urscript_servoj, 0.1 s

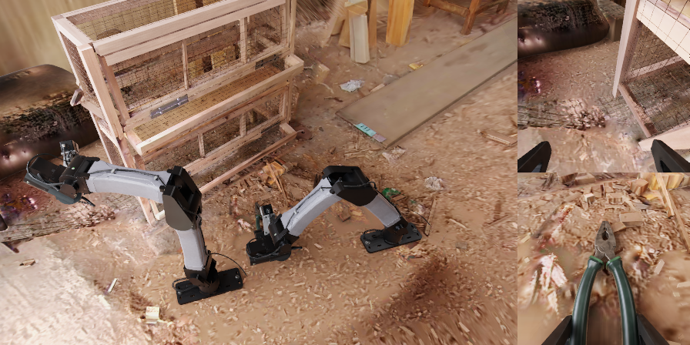R joints 90 128 82 -43 58 88, 141 86 15, 84 -1 -55, 0 -100 2, 55. L joints 65 90 96 -61 50 48, 267 589 300, 83 1 -55, 2 -100 2, 92. Camera -607 329 1102, 67 -20 -72, -28 -96 0
servoj([1.5654, 2.2368, 1.4373, -0.7474, 1.0043, 1.5401]) # right
rq_move(102) # right
servoj([1.1370, 1.5778, 1.6742, -1.0705, 0.8655, 0.8349]) # left
rq_move(0) # left

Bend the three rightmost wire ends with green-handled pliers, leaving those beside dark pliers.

servoj([1.5556, 2.1691, 1.4838, -0.7859, 1.0413, 1.5347]) # right
rq_move(216) # right
